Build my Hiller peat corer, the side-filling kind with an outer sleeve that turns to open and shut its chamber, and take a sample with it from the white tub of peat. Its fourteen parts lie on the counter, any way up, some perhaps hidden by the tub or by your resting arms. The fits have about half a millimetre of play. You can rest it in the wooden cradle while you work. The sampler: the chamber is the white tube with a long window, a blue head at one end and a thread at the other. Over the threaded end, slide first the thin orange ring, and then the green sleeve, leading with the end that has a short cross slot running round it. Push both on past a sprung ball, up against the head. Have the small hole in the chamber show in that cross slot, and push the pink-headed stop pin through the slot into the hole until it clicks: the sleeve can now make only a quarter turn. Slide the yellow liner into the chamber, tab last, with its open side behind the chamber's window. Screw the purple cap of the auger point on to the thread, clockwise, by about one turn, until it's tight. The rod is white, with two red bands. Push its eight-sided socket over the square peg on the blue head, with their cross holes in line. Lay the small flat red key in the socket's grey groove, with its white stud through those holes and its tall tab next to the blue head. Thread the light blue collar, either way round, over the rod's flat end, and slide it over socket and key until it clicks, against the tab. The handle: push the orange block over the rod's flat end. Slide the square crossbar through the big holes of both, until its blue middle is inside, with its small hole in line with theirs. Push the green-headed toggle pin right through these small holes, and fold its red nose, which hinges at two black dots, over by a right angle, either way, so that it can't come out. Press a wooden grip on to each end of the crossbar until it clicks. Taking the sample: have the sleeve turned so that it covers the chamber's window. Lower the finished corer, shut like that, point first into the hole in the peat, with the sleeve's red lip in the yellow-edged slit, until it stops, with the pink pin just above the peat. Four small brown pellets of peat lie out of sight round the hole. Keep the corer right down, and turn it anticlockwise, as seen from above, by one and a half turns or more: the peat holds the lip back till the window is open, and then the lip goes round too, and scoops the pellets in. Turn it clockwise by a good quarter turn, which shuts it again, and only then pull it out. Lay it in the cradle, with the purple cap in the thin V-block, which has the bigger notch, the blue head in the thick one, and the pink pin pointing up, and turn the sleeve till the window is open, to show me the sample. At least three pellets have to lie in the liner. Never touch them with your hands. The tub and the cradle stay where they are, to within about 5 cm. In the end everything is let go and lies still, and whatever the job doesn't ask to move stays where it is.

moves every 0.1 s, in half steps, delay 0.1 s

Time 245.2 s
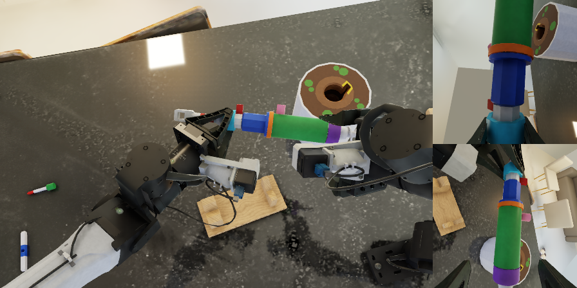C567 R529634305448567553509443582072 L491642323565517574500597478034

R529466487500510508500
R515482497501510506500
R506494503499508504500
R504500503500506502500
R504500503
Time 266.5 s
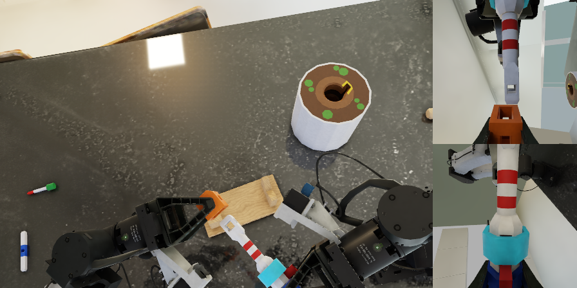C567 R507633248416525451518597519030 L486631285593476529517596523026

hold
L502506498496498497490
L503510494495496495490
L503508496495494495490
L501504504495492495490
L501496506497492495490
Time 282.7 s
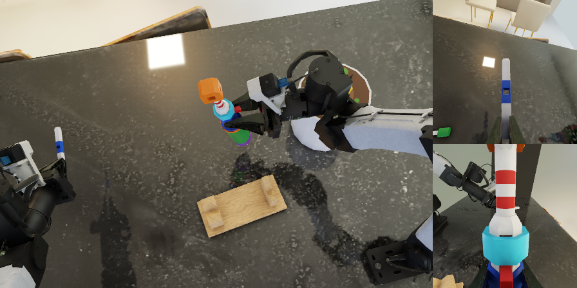C567 R486658328401505484484495599030 L409676319504543590595470510010

L622426534526494450491
L625424518525496446491
L625422508523498443491
L625424494520500441491
L625422484517502436491
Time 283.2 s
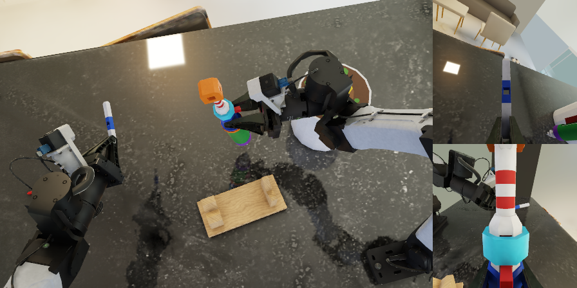C567 R486658328401505484484495599030 L438663323521526594583445496010

L622424471513506431491
L620424460510508429491
L614428447502510425491
L612430438496514424491
L604426428491516419491
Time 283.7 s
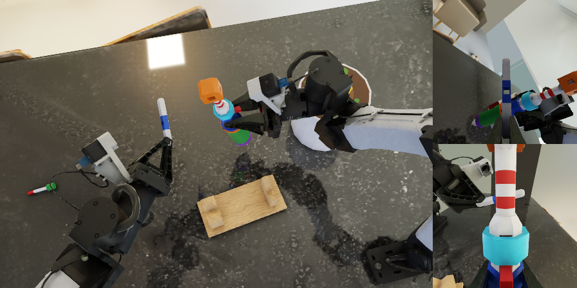C567 R486658328401505484484495599030 L469648313541504591552417480010

L599424421488518416491
L580428432480518415491
L563434449476518416491
L532446492477510432491
L514460523480508447491
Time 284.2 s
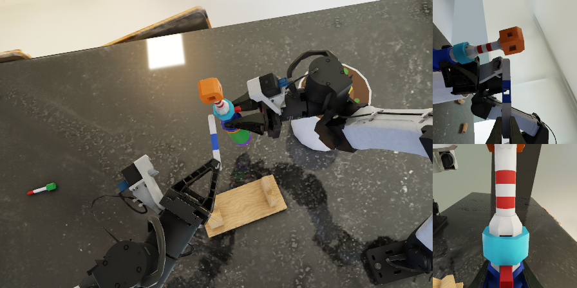C567 R486658328401505484484495599030 L490633297554486583501402483010

L501474527486504465491
L497484518492502478491
L497488507496502487491
L497486507500500492491
L497488507
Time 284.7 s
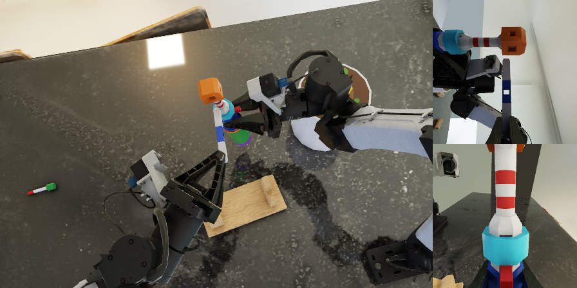C567 R486658328401505484484495599030 L491630299553484583484402491010

L497488507
L497492506
L498494502
hold
hold
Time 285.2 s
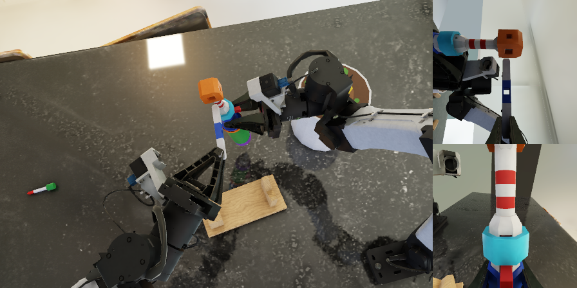C567 R486658328401505484484495599030 L491629300553482583482402491010

hold
L495500503502500500491
L493500507506498501491
L494504509
L498512510
L501518506498500508491
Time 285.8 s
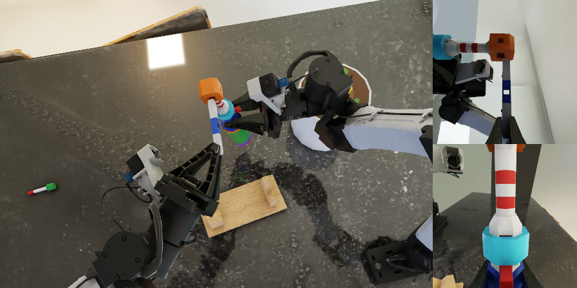C567 R486658328401505484484495599030 L490627301551479583479403488010

L502512502
L502512500
L502512500
L502512500
L500512500
L500512500
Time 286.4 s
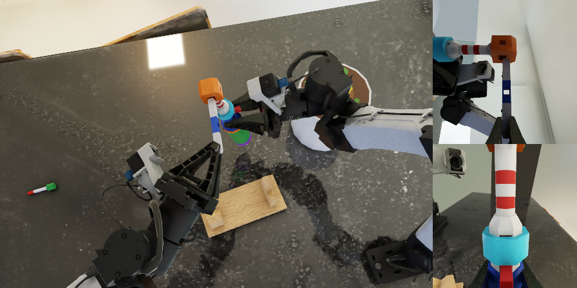C567 R486658328401505484484495599030 L490627302552479583480403488010

L500510500
L500508500
L500506500
L500508500
L500506500
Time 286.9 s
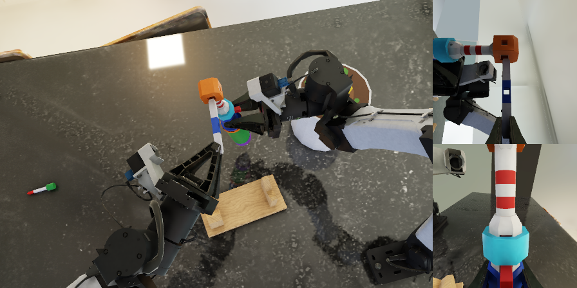C567 R486658328401505484484495599030 L490628302552480583482402488010

L500506500
L500506500
L500506500
L500506500
L500506500
L500504500
L500504498
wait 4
L500502500
L500500502
L499500504
L499500506
L498498508
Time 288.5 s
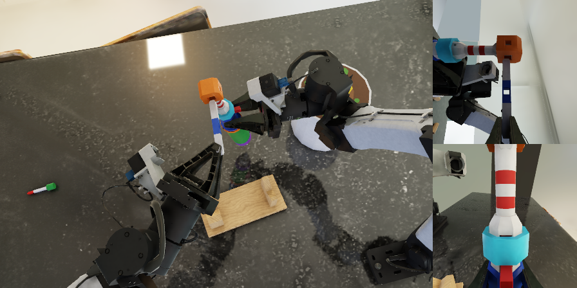C567 R486658328401505484484495599030 L490629302552481583483402489010

L498496510
L499494506
L499492504
L500492502
L500492502
L499492504
L500492502
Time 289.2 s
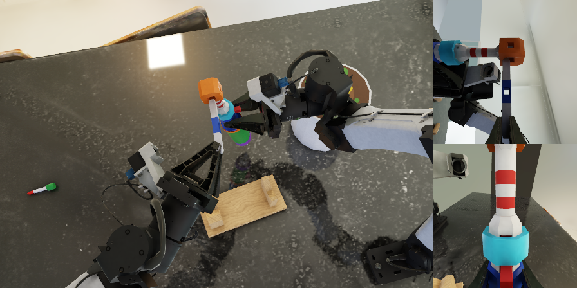C567 R486658328401505484484495599030 L490630303552482583483402489010

L500492502
L500492502
L500492502
L500492500
L500492500
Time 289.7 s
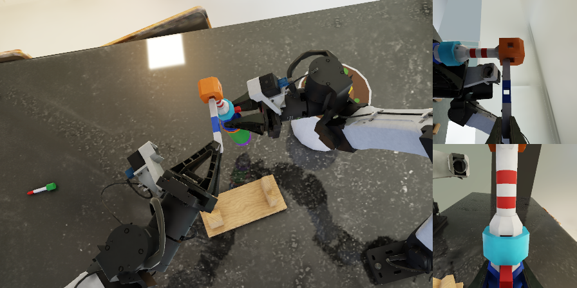C567 R486658328401505484484495599030 L490630303552481583483402489010

L501494494
L503496486
L502498480
L501502476
L500504478
L496506477
L494510476499498504491
L494510476
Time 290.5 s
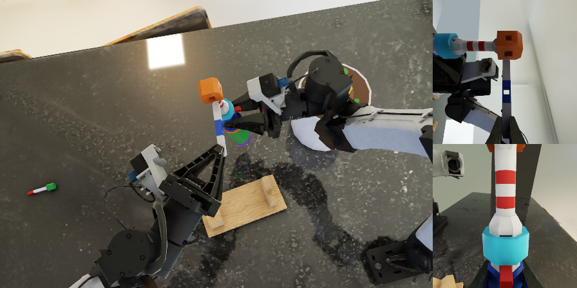C567 R486658328401505484484495599030 L491629301553480582481402489010

L494506480500496502491
L495504485
L494506487
L494506489
L494504489
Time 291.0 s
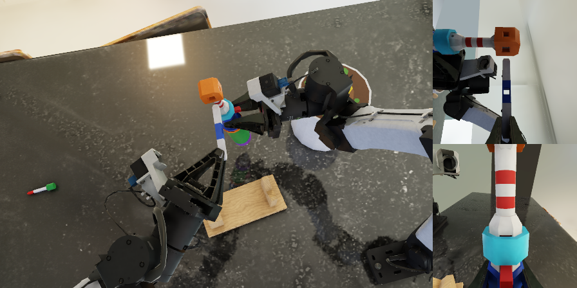C567 R486658328401505484484495599030 L491628299552480583481403489010

L494504489
L494504489
L496504489
L496506491
L497512495
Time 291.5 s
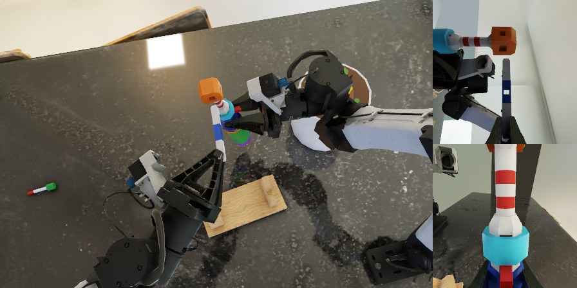C567 R486658328401505484484495599030 L491627298552480583481403488010

L498512498
L500506500
hold
hold
hold
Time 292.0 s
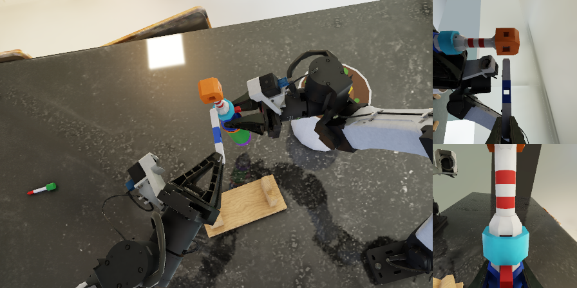C567 R486658328401505484484495599030 L490629298552481583483402488010

hold
L499500506
L498502512
L497502514502498498491
L499500518
L497504524
L499508526
L502502519
L506498513
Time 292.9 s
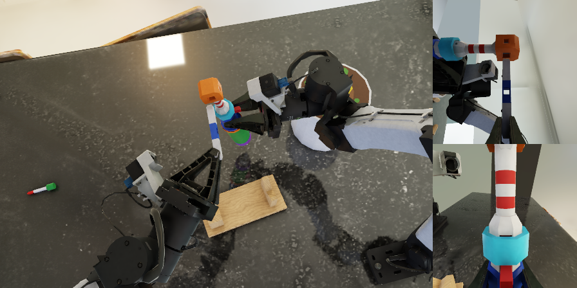C567 R486658328401505484484495599030 L489629300550480584483402488010

L506496511
L506498511
L504496511
L504496511
L504494509
